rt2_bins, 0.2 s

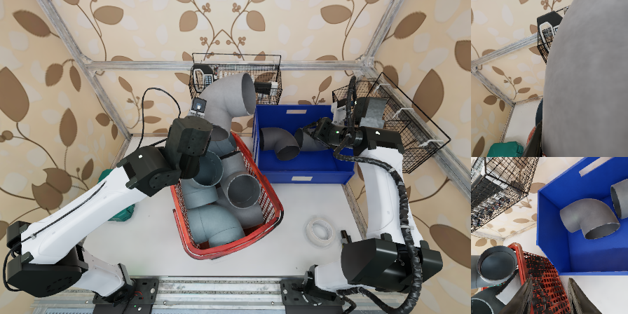R 417 -304 353, 73 40 -55, -2 -79 -61, 37. L 359 75 427, 96 15 -25, 4 -92 -38, 10. Camera -54 -59 799, 63 1 -78, 0 -100 -1

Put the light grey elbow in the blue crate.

0 122 129 147 156 132 123 157 127 107 119 133 131 126 255
